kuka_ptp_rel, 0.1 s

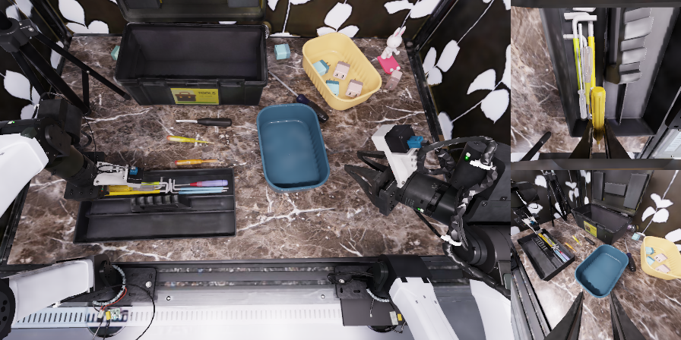R joints -1 34 43 -46 -39 -26, 198 -201 243, 63 62 -47, 71 -71 0, 35. L joints 8 76 49 -61 0 95, 207 330 72, 0 0 -100, -100 -4 0, 14. Camera 0 0 700, 38 -3 -93, -1 -100 3

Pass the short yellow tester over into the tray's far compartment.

R: GRIP(35.5)
L: PTP_REL {A1 -0.47, A2 0.09, A3 -0.20, A4 0.36, A5 -0.01, A6 -0.52}
L: GRIP(0.0)
